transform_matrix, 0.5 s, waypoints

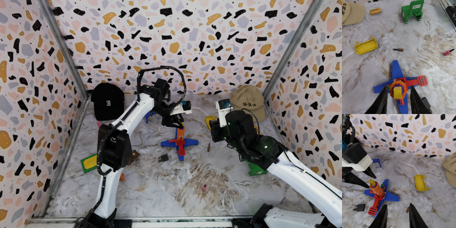R 310 -124 296, 85 23 -48, 27 -96 1, 29. L 387 -2 190, -10 -71 -70, -99 13 0, 31. Camera -139 70 867, 65 -3 -76, -2 -100 3
right matrix: 0.461 0.267 0.846 0.310 0.138 -0.964 0.229 -0.124 0.877 0.012 -0.481 0.296; gripper: 0.029
left matrix: -0.086 -0.992 -0.096 0.387 -0.693 0.129 -0.710 -0.002 0.716 0.005 -0.698 0.190; gripper: 0.031

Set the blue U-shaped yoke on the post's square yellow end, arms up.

right gripper: 0.030
left matrix: 0.142 -0.980 0.141 0.478 -0.693 -0.200 -0.692 0.115 0.706 0.001 -0.708 0.168; gripper: 0.032
